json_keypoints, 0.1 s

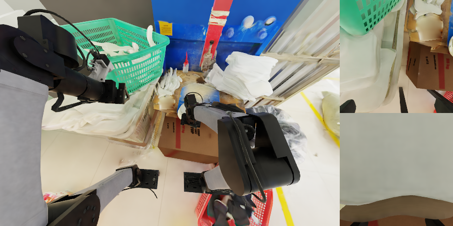R 321 -107 7, 24 -4 -97, -13 -99 0, 68. L 274 218 311, 49 0 -87, 0 -100 0, 92. Camera 47 -17 583, 51 7 -86, 6 -100 -4
{"right": {"points": [292.2, -102.8, 123.8, 326.5, -63.6, 7.1, 314.8, -150.5, 7.4]}, "left": {"points": [215.8, 218.5, 415.9, 274.0, 161.9, 311.3, 274.3, 273.9, 310.8]}}

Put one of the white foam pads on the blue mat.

{"right": {"points": [309.5, -106.8, 125.2, 342.5, -66.6, 8.4, 331.3, -154.1, 8.4]}, "left": {"points": [215.7, 218.4, 416.0, 273.9, 161.8, 311.4, 274.2, 273.8, 310.9]}}
